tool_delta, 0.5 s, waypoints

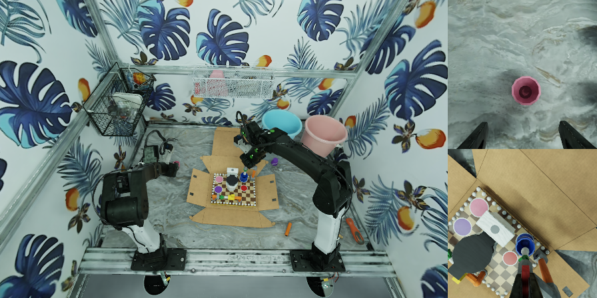R 126 694 501, -20 95 23, 77 1 64, 7. L -245 787 539, 17 77 61, 96 0 -27, 70. Camera 854, 2 76 64, 100 -3 0

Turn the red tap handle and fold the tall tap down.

R498499499482499554496 L500500500500500500501
